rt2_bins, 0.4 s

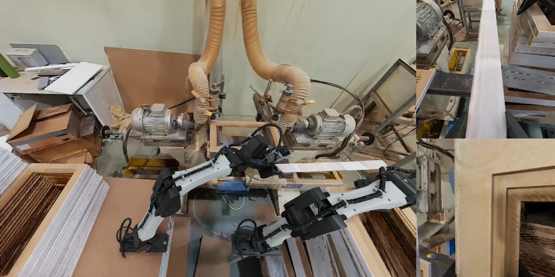R 135 -616 273, 39 -40 -83, -91 0 -42, 44. L 234 -316 285, 7 -89 -46, -100 -8 1, 40. Camera -111 -9 849, 66 -2 -75, 1 -100 3

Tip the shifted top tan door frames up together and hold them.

0 130 127 141 127 120 130 255 128 128 128 128 128 128 255
